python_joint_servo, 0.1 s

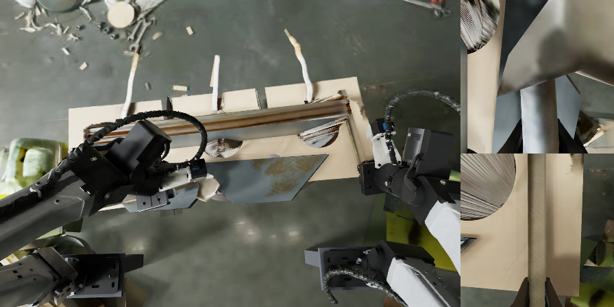R joints -10 61 20 -26 -9 -16, 210 -322 21, 39 8 -92, 13 -99 -3, 17. L joints -42 82 40 -33 12 36, 178 106 39, 6 -32 -95, -98 -19 0, 30. Camera 64 -11 725, 26 -2 -97, -3 -100 1
right.servo_j([-0.175, 1.069, 0.352, -0.462, -0.150, -0.272])
right.gripper.move(0.017)
left.servo_j([-0.726, 1.436, 0.699, -0.568, 0.204, 0.623])
left.gripper.move(0.030)

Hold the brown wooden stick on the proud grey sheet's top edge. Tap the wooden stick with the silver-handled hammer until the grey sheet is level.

right.servo_j([-0.175, 1.104, 0.323, -0.330, -0.119, -0.248])
right.gripper.move(0.000)
left.servo_j([-0.716, 1.485, 0.662, -0.458, 0.223, 0.638])
left.gripper.move(0.000)
